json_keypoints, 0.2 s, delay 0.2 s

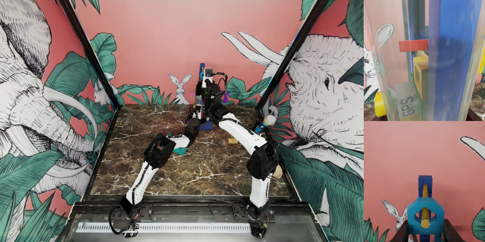R 550 -60 419, 99 5 9, 5 -100 0, 39. L 555 -57 176, 97 -24 8, -24 -97 0, 71. Camera -106 52 886, 62 0 -78, 0 -100 0
{"right": {"points": [430.3, -66.7, 408.6, 548.1, -31.0, 419.0, 551.2, -89.6, 418.9]}, "left": {"points": [439.1, -28.3, 166.1, 544.1, -101.3, 175.8, 566.1, -13.4, 175.5]}}

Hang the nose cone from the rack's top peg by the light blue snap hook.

{"right": {"points": [430.5, -66.5, 409.6, 547.4, -17.2, 422.1, 552.0, -103.1, 421.8]}, "left": {"points": [439.3, -28.6, 165.2, 542.4, -111.7, 173.8, 569.0, -1.8, 172.9]}}
